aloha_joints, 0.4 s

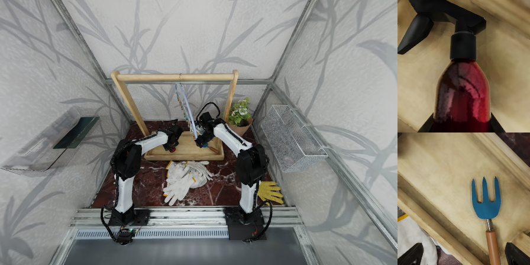R joints 26 113 99 -57 -7 -17, 406 -91 152, 25 25 -94, 69 -72 -1, 88. L joints -28 123 92 -45 -24 -59, 436 151 53, 36 26 -89, 56 -83 -1, 42. Camera -48 -58 798, 63 -1 -77, -1 -100 0
[-0.482, 2.154, 1.602, -0.792, -0.420, -1.034, 0.46, 0.450, 1.972, 1.732, -0.992, -0.115, -0.293, 0.95]

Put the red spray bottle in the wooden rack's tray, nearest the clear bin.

[-0.503, 2.194, 1.625, -0.824, -0.498, -1.044, 0.00, 0.450, 1.972, 1.732, -0.992, -0.115, -0.293, 0.95]
